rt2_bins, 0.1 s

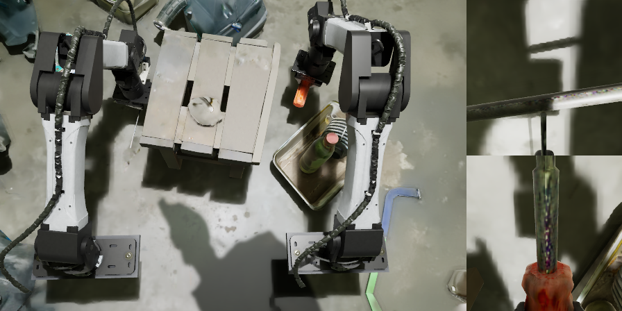R 459 -255 149, 2 0 -100, -38 -92 -1, 30. L 418 210 79, -6 -1 -100, -18 -98 2, 2. Camera -13 -9 1036, 28 -4 -96, -2 -100 4

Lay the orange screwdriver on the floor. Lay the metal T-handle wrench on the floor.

0 128 128 116 128 128 128 190 128 128 118 127 127 128 255
